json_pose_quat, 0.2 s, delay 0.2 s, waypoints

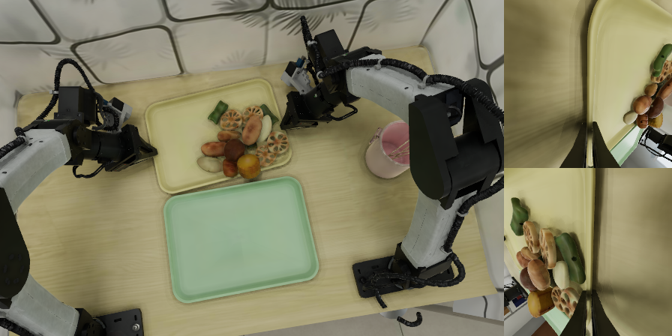R 359 -151 20, -3 57 -82, 6 -82 -57, 6. L 355 158 16, 5 -59 -80, 7 -80 60, 6. Camera 55 -13 792, 27 -5 -96, -19 -98 0
{"right": {"position": [0.359, -0.151, 0.020], "rotation": [0.297, -0.954, -0.032, 0.004], "gripper": 0.006}, "left": {"position": [0.355, 0.158, 0.016], "rotation": [0.314, 0.948, 0.043, 0.015], "gripper": 0.006}}

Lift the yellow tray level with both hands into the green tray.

{"right": {"position": [0.356, -0.150, 0.009], "rotation": [0.297, -0.954, -0.031, 0.015], "gripper": 0.013}, "left": {"position": [0.351, 0.157, 0.008], "rotation": [0.296, 0.954, 0.043, 0.006], "gripper": 0.000}}
